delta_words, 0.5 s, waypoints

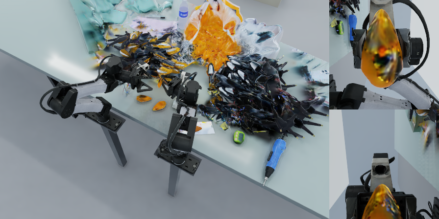R 1 925 748, -75 1 66, 0 100 -2, 45. L -64 922 725, 95 0 -31, 0 -100 1, 84. Camera 1157, 1 85 53, 100 -1 0

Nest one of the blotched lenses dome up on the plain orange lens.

R right 0 close 6 L right 42 down 5 away 3 ccw 2 tipleft 2 open 1
